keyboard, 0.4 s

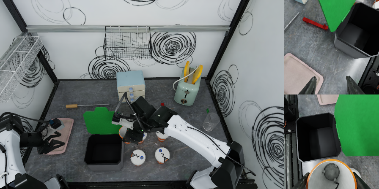R -62 674 331, -59 80 10, 17 0 98, 65. L -365 700 311, 53 77 36, 56 0 -83, 49. Camera 895, 1 77 63, 100 -1 0

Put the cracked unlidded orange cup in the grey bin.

R> a45 s10 q3 l1 x15
